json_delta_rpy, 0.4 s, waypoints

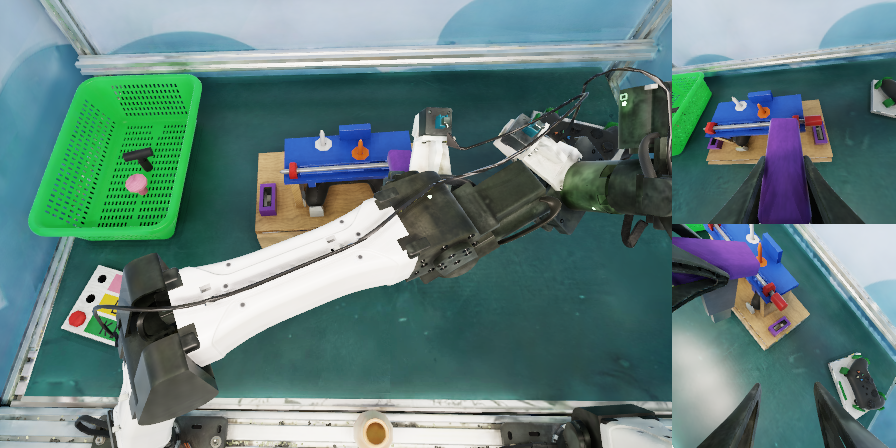R 321 -217 218, 52 41 -75, 79 -57 23, 53. L 325 -62 226, 83 13 -55, 5 -99 -15, 36. Camera 2 6 708, 47 5 -88, 2 -100 -5

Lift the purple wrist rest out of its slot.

{"right": {"position": {"x": 34.5, "y": 66.9, "z": -15.4}, "rotation": {"roll": -28.7, "pitch": -5.2, "yaw": 13.9}, "grip": 0.44}, "left": {"position": {"x": -43.7, "y": 146.3, "z": -46.5}, "rotation": {"roll": 3.8, "pitch": 27.9, "yaw": 3.9}, "grip": 0.35}}
